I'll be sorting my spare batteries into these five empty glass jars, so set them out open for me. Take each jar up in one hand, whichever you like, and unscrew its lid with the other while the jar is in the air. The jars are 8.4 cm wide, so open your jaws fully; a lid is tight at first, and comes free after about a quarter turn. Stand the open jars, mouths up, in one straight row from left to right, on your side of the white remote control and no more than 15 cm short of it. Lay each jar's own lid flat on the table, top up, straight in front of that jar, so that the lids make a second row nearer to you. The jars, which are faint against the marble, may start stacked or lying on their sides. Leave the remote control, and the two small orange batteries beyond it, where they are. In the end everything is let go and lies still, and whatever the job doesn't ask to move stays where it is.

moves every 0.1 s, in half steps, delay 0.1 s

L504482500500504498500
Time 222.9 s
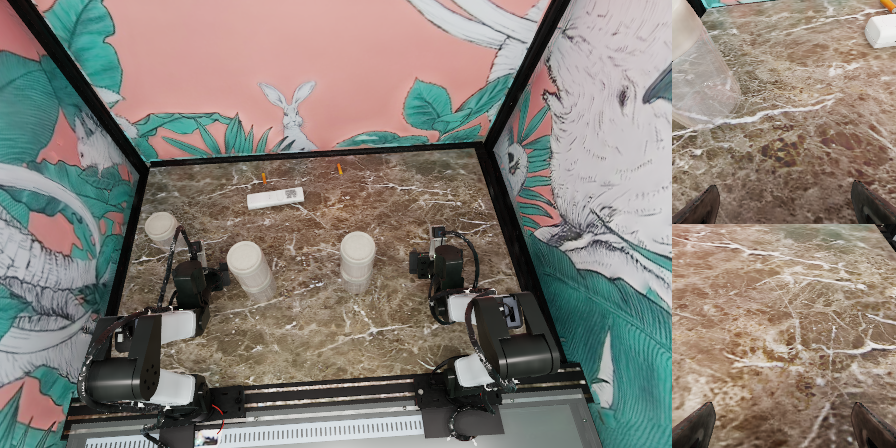C561 R563739367502556583600493503091 L405739357478556580597512519091

L506464500500510496500
L513420493505518492500
L517382489509526491500
L525352484509536489500
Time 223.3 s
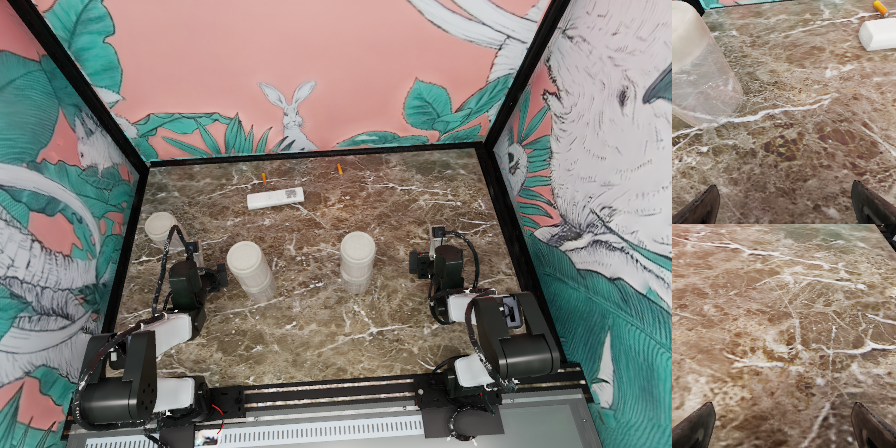C561 R563739367502556583600493503091 L405734355481556581598510516091

L534344476507542486500
L542352465501548486500
L551360455499552486500
L558368446499554486500
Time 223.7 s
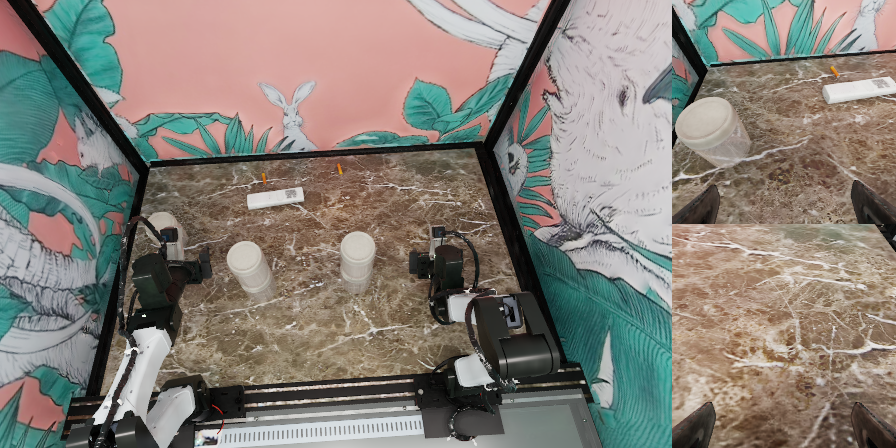C561 R563739367502556583600493503091 L406705353496547588600504502091

L564370440503556486500
L582416417505556486500
L595458396507556484500
L606514383511556485500
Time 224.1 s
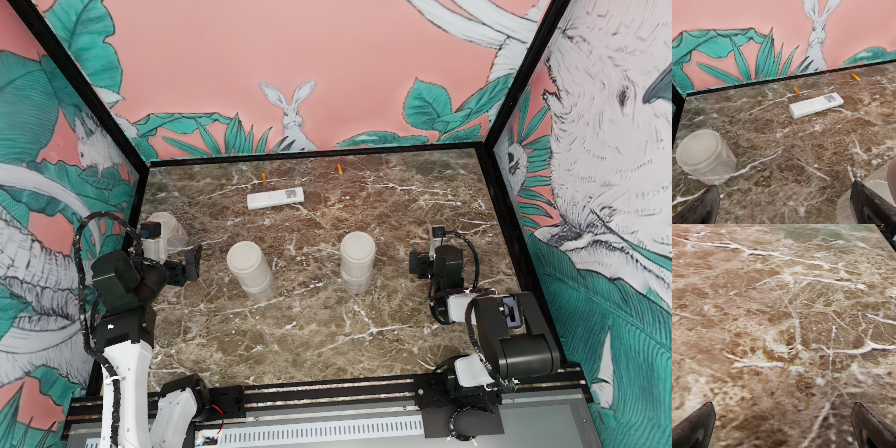C561 R563739367502556583600493503091 L413686344517542589598499482091

L606548381517556487500
L595574404521552491500
L583570425528548496500
L565552462524536498500
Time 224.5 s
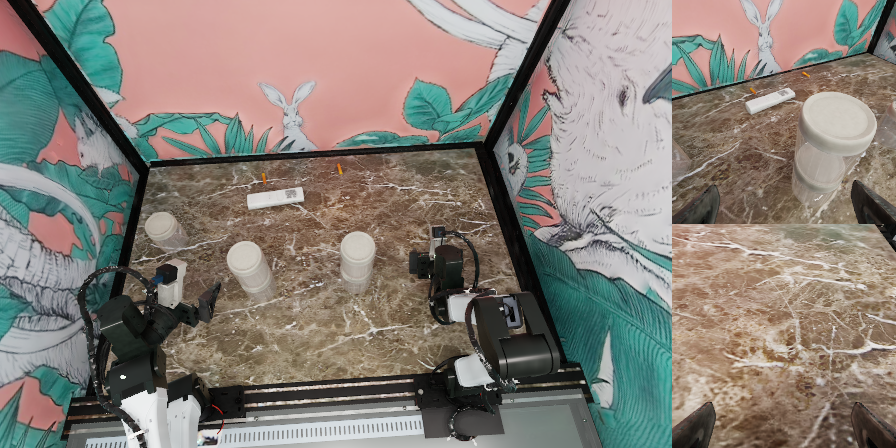C561 R563739367502556583600493503091 L426695327538533586592497461091

L549528489522524499500
L534496504518516501500
L526482508514512499500
L509476509512504501500
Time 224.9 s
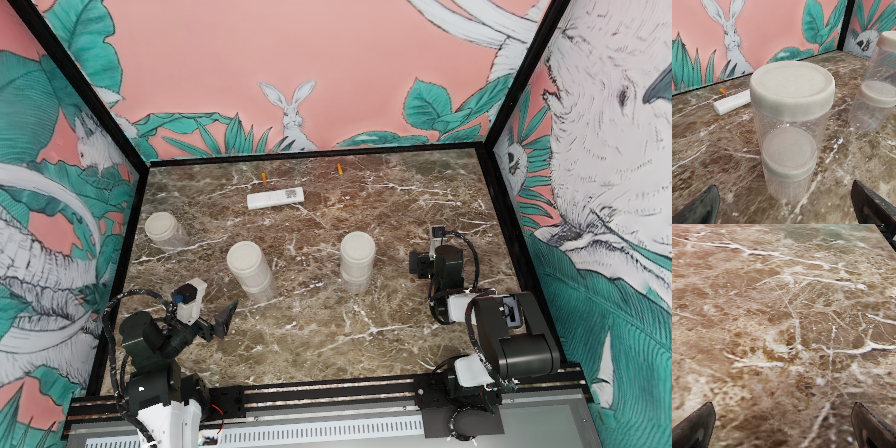C561 R563739367502556583600493503091 L433703324549528582586498449091

L504482506508502501500
L502488504506500500500
L500490504
L500490502
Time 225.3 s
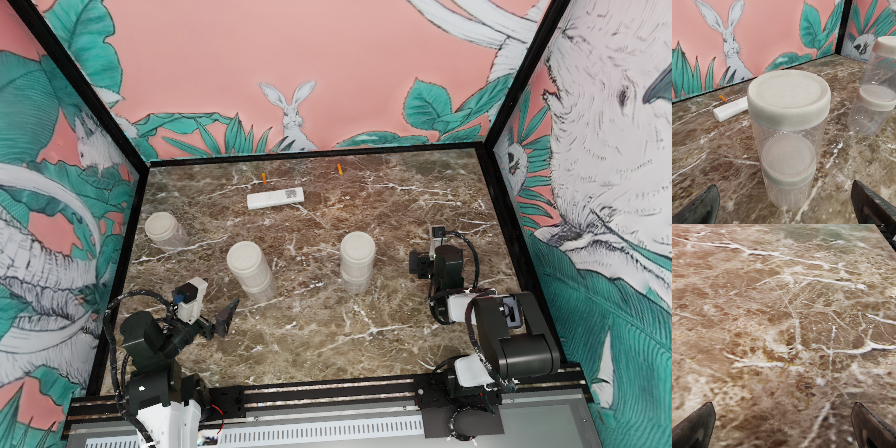C561 R563739367502556583600493503091 L434702324550526583586500449091

L502490502
L502490502
L502490502
L502490502
L502490502
L502490502
L502490502
L502492502
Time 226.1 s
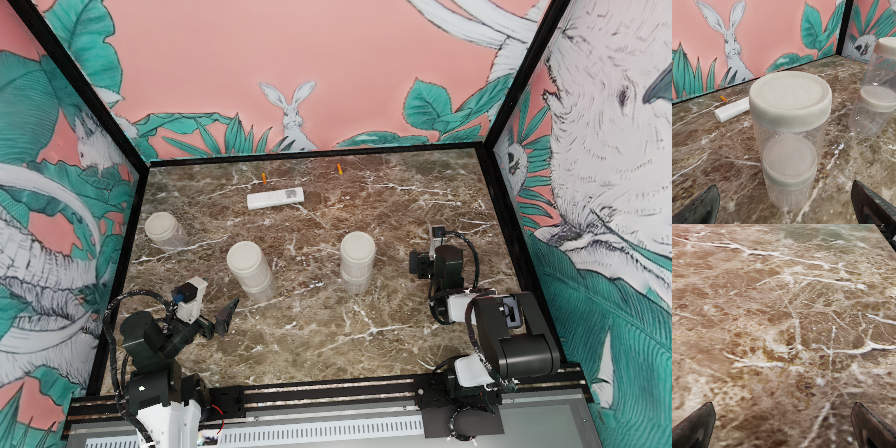C561 R563739367502556583600493503091 L433701324549526583586500449091

L502492500
L502492500
L502494500
L502494500
L502494500
L502494500
L502494500
L502494500
L502494500
L502496500
L502496500
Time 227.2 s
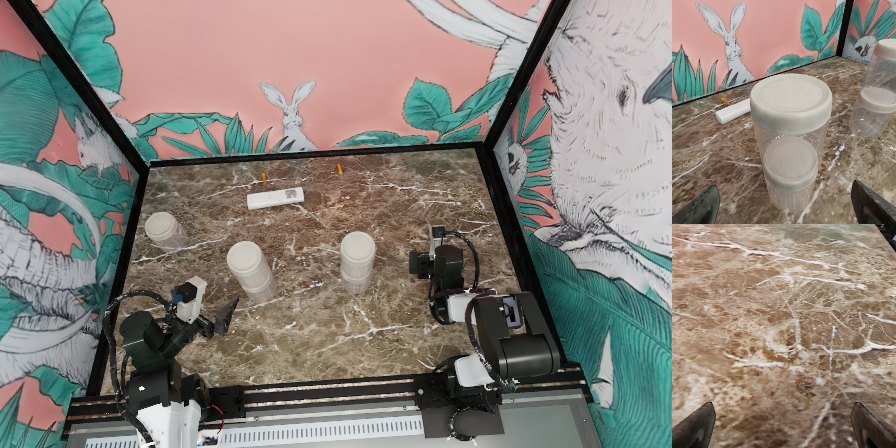C561 R563739367502556583600493503091 L433701325549525583586500449091

hold
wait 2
R494480500502494500500 L508502507
R486458501504486500500 L511506513
R470410496510474501500 L524514530
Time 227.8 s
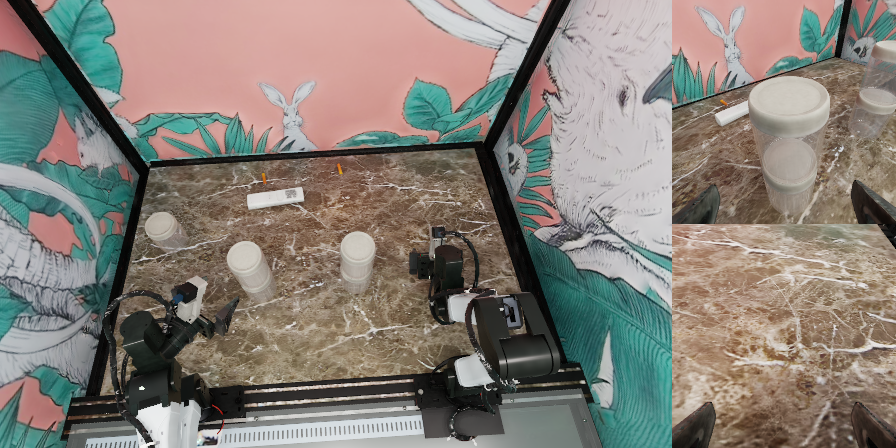C561 R563738367501556583600493504091 L435700325551524583585501448091

R459370491516462499500 L529522546
R449348481516454499500 L534524566498492500500
R444352470510448497500 L527516582504486500500
R440366462504444494500 L518490591512482501500
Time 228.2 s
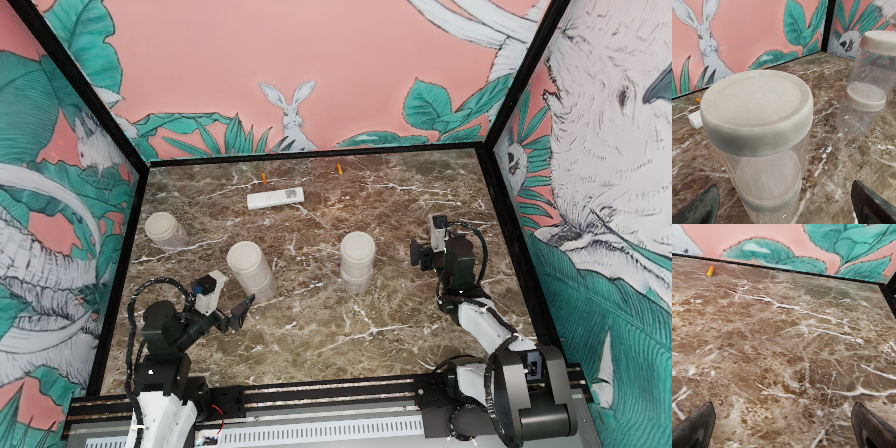C561 R557714368486544589598492519091 L443706329556529578581497442091

R437376458500442494500 L516464593522482499500
R433380453500440494500 L509450575524486498500
R429378453502440494500 L506442559526488496500
R408396444506438494500 L499438540524490496500
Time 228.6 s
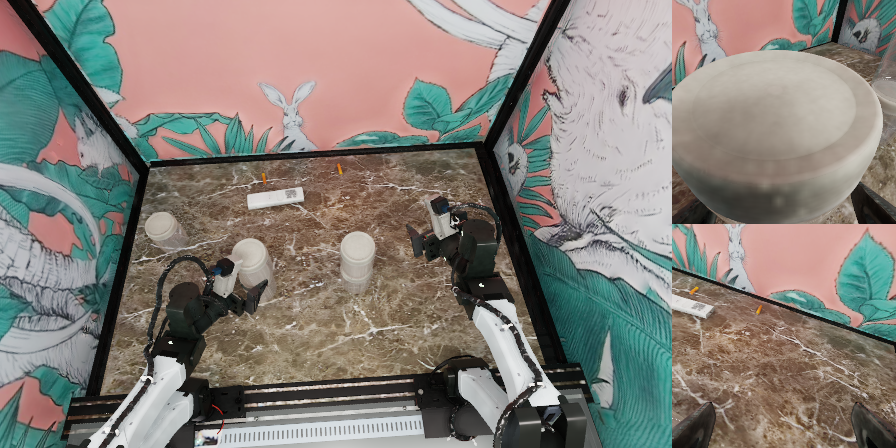C561 R549689365464537586589487543091 L447712340553532579584497445091

R386416436508436495500 L498438530522494497500
R364464433508440495500 L495462518514496499474
R352496438512444495500 L495484508506496500474
R348510440514450495500 L496490506504496500482
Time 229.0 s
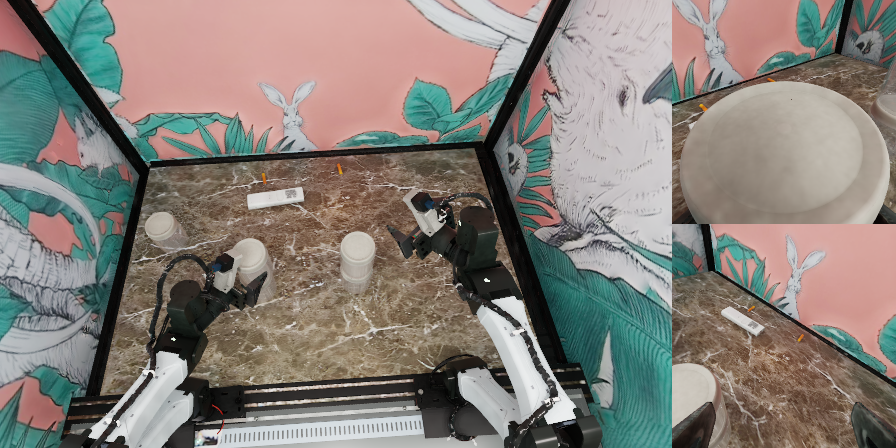C561 R531675357439533572571482568091 L447708342552527581585499447083

R349512444516454495500 L496490506504496500482
R353492458522460499500 L503448510516502501482
R356470468528464504500 L511406515528506500490
R379468488526476508500 L536374527538518503490
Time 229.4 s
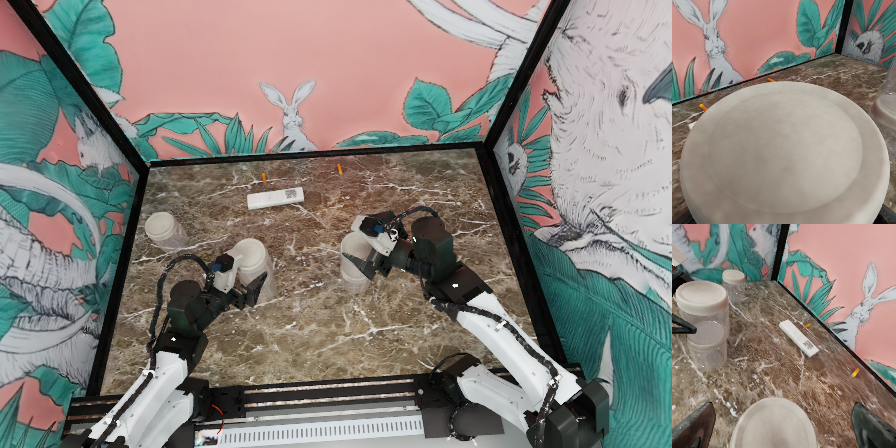C561 R504679345421533552547477585091 L447708342552527581585499447083

R397464505523484510500 L560346536548530503490
R435470514517494509500 L599344553562548508490
R461478513512498507500 L622360560569560513490
R483476509508502507500 L624384557569562515490
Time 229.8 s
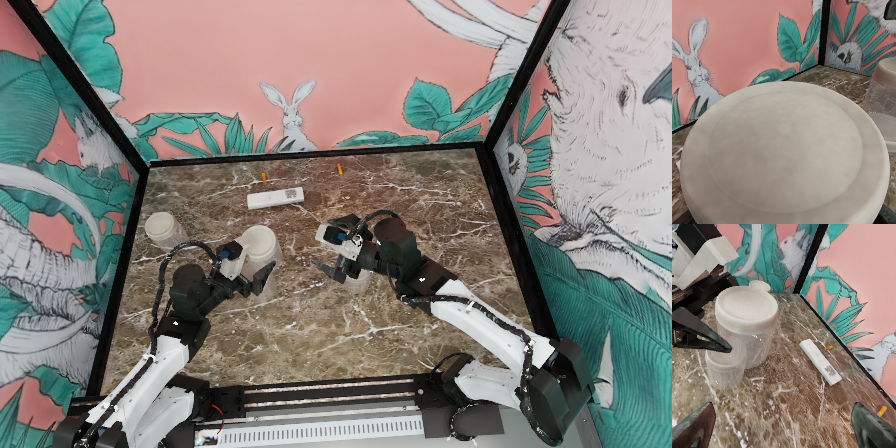C561 R489680344416531544536473589091 L457698348563522575576506435083

R491472507508502507500 L615390548569560513490
R494470506507502509500 L580404535560544506490
R494474506508502507500 L554424526548530503490
R494476506508500507500 L527436514538516501490
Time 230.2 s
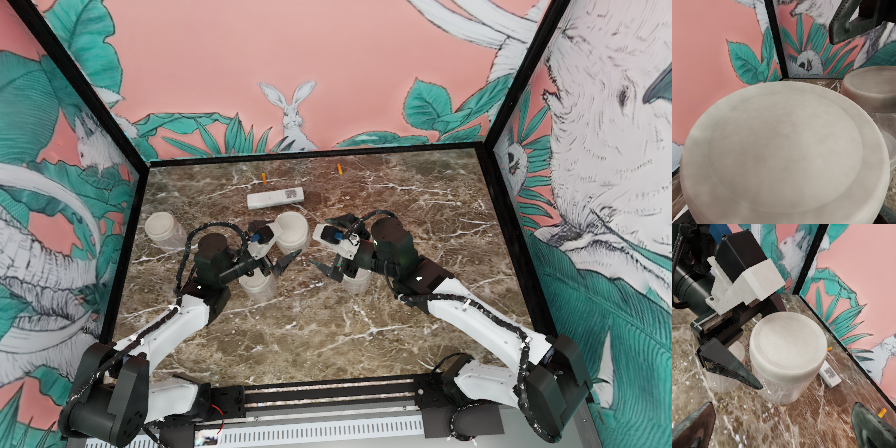C561 R488680344416531544537472589091 L472696355579518559555521419083

R494478504506500506500 L515440509532510498490
R494478504506500506500 L511432509530506496490
R494478504506500506500 L509430511530506494490
R494478504506500506500 L509432511528504494490
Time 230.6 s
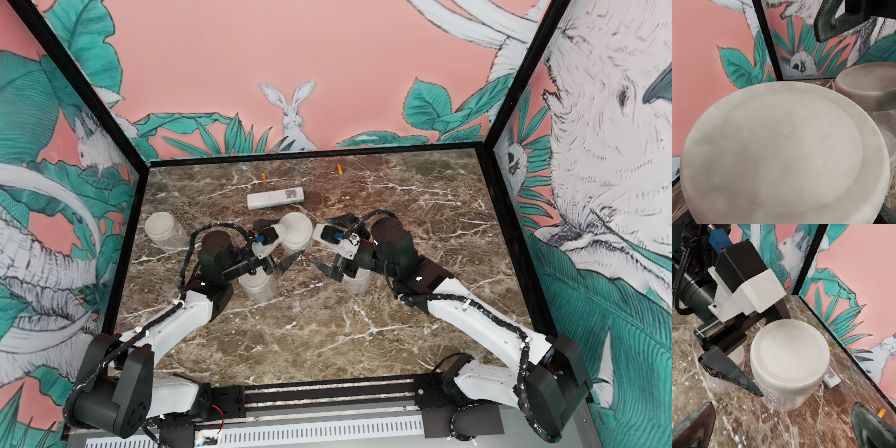C561 R488680344416531545537472589091 L474696355581518556552524418083

R494478504506500506500 L509432511528504494490
R496480504506500506500 L507434511526504494490
R496484502504500504500 L507434511526504494490
R498490500 L507434511526504494490
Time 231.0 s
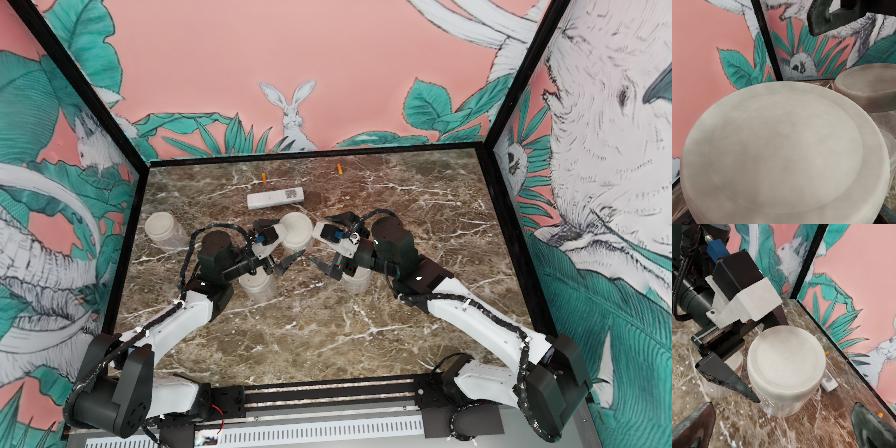C561 R488678345415528545537471588091 L474696355581517556551524418083

R498494500 L507434511526504494490
L507434511526504494490
L507434511526504494490
L505440510524502494490
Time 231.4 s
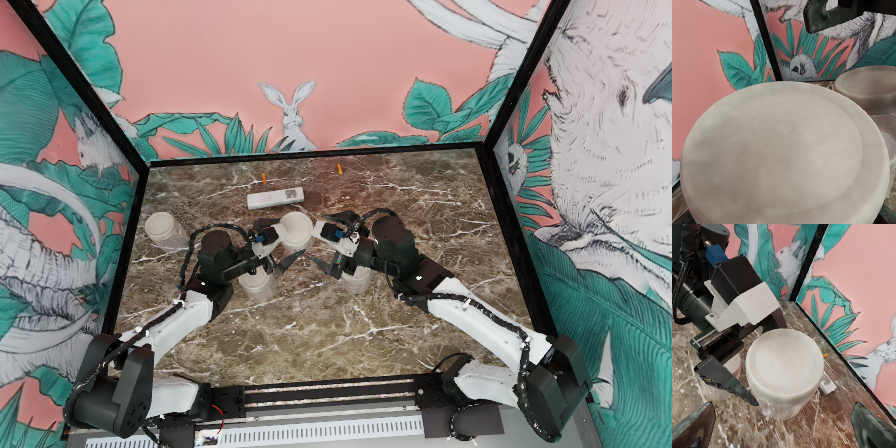C561 R487677345415527545537470588091 L474694356582516556551526418083

L503454508518502495490
L502476504510500499490
L500490502
L500494502
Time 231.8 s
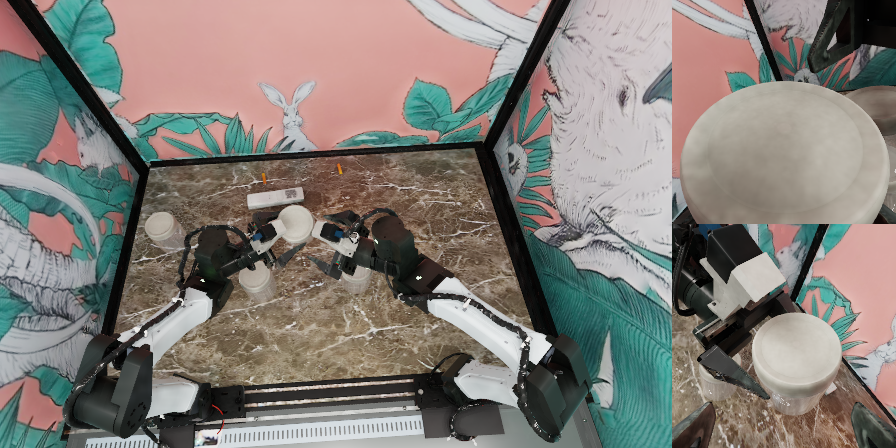C561 R487677345415527545537470588091 L475689357583510555550532420083

L500494502
L500494502
L500494502
L498494502
L498494502
hold
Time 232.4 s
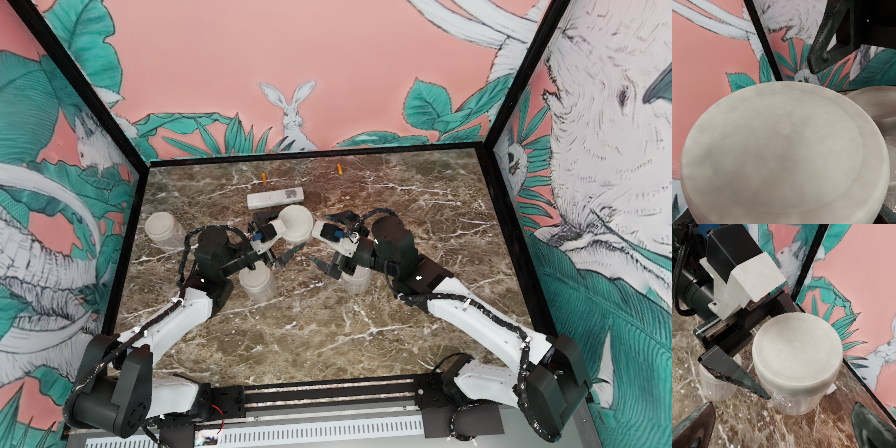C561 R487677345415527545537470588091 L475688357583509555550532420083

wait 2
R489488507504500500500 L500498500
R479474515508500503500 L500500500
R458470527508500501500
R445474536510500499500
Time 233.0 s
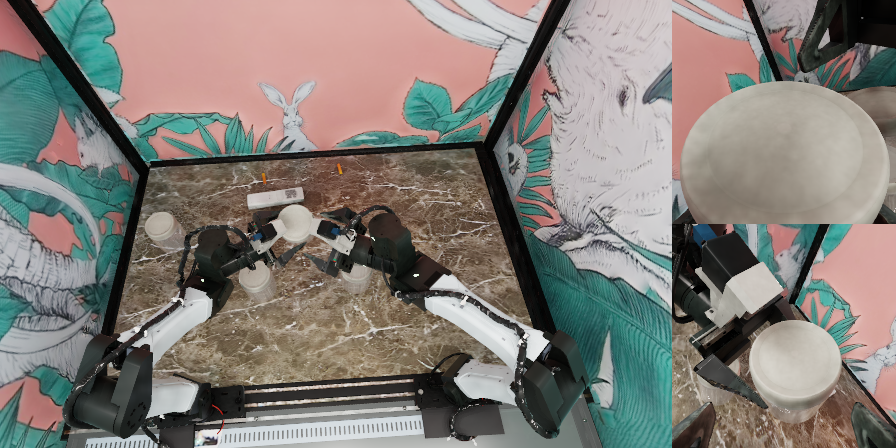C561 R485675346415526545537470588091 L475688357583509555550532420083

R445486538508500499500
R452498535508500497500
R470504526506500498500
R479500517506500498500
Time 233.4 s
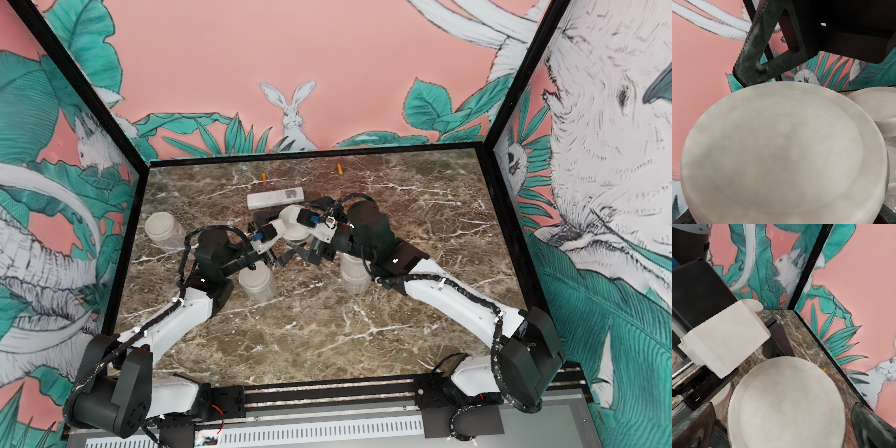C561 R476674352415527545536469588091 L475688357583509555550532420083

R493502508
R500506502502500498500
R502506500
R502508500
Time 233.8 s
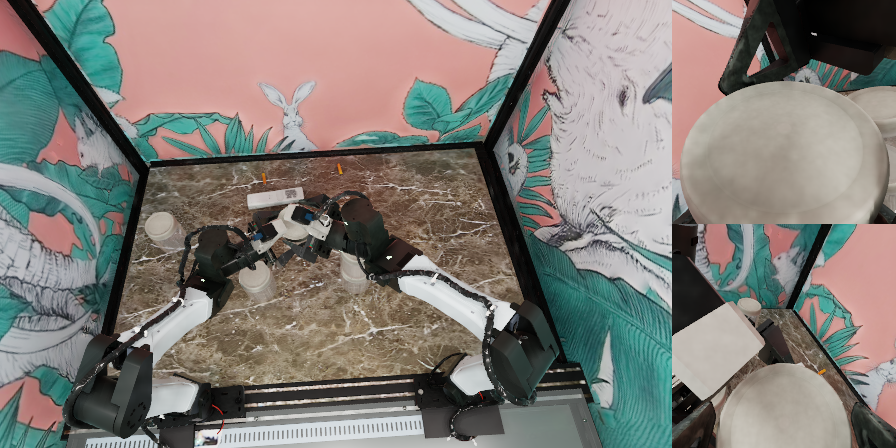C561 R474675353415527545537468587091 L475688357582509556551532420083

R502508500
R502508500
R502508500
R502508500
R502508500
R502508500
R502508500
R502508498
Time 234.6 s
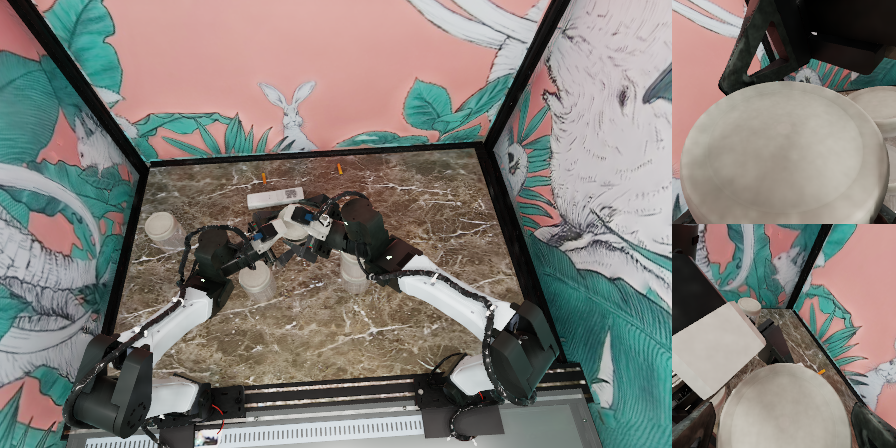C561 R474675353415527545536467587091 L475688357582509556551532420083

R502508500
R502506500
R500504500
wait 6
R500504500
hold
hold
hold
hold
R500500500500500500474
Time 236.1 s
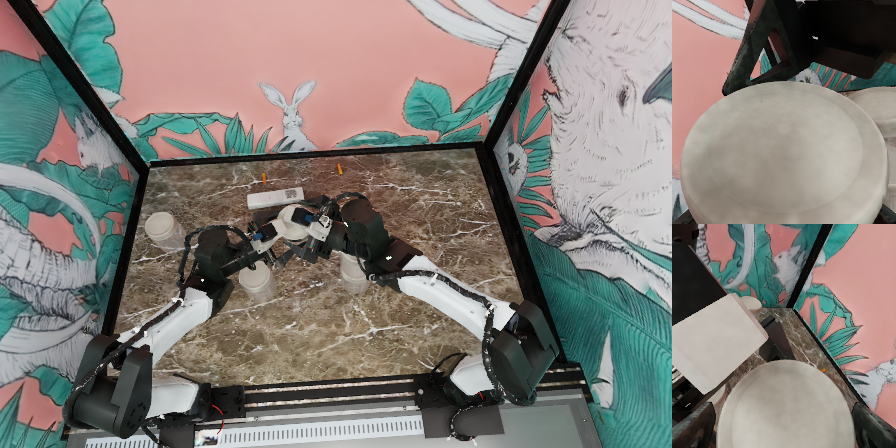C561 R474675353415527545536467587091 L475688357582509556551533420083

R500500500500500500474 L500500500
R500500498500498500483
R500500498500500500484
R500500496498490498484 L496510502494506504490
R502498494496482494490 L492520501489510507490
R503498492497472490490 L492518499489522511490
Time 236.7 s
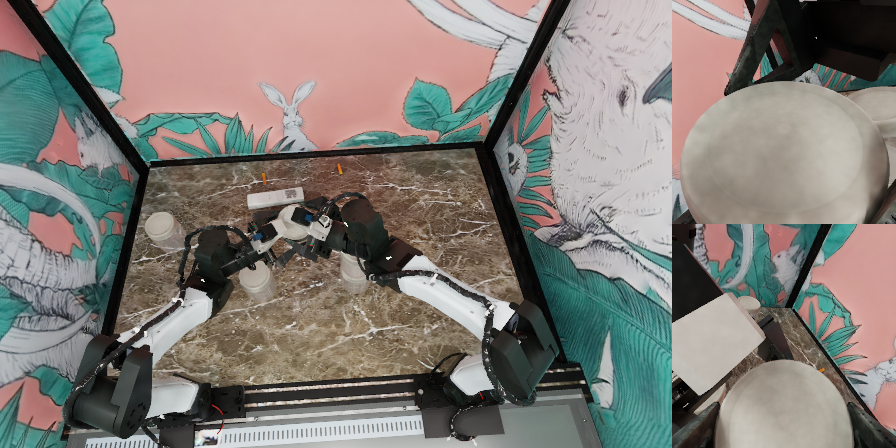C561 R474676353415527545536467587082 L475688357582509556550532420083

R501494486499462488490 L498514498489532513490
R505492484501456486490 L502510494489544515490
R507498480499452482490 L505516488487550515490
R508504476497448480490 L505522480485556515490
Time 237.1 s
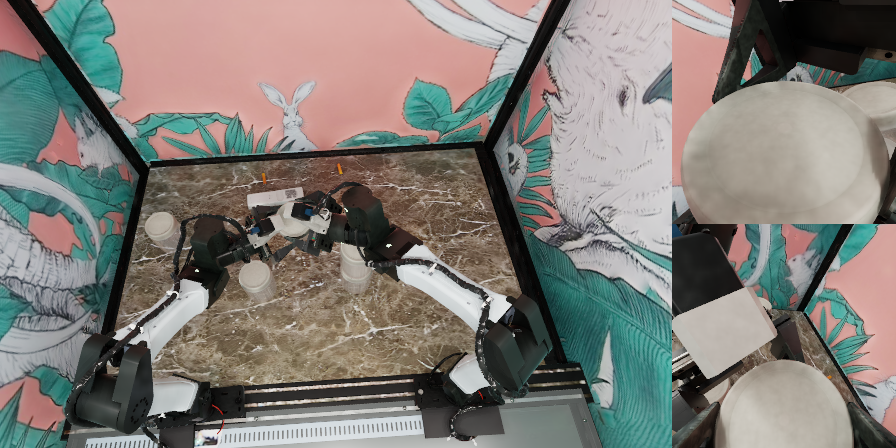C561 R473674354411530534523466591082 L474687358587514548541535416083

R508504472497446480490 L504524476481558515490
R510504473495448480490 L504520474481558513490
R510504473495448482490 L504518470479558513490
R510506469493450482490 L502520464475556510490
